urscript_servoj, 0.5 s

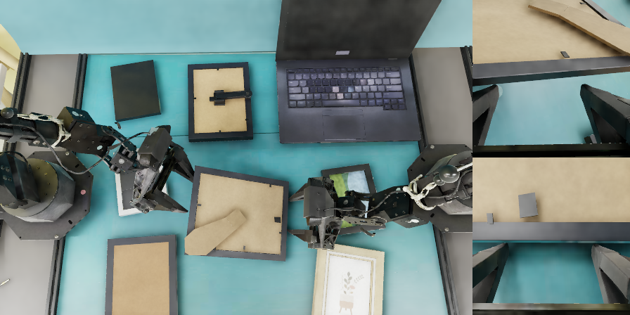R joints 17 12 55 37 -23 -18, -54 -94 14, 6 69 -72, 100 -9 -1, 65. L joints 22 -3 64 72 -46 -53, -18 131 96, -43 -75 -50, -90 31 31, 65. Camera -161 32 830, 29 0 -96, -2 -100 0
servoj([0.2909, 0.2026, 0.9641, 0.6452, -0.3986, -0.3226]) # right
rq_move(0) # right
servoj([0.3902, -0.0520, 1.1123, 1.2627, -0.7998, -0.9280]) # left
rq_move(0) # left

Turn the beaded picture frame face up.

servoj([0.2920, 0.2027, 0.9641, 0.6437, -0.4018, -0.3214]) # right
servoj([0.3597, -0.1182, 1.0677, 1.2971, -0.7766, -1.0073]) # left
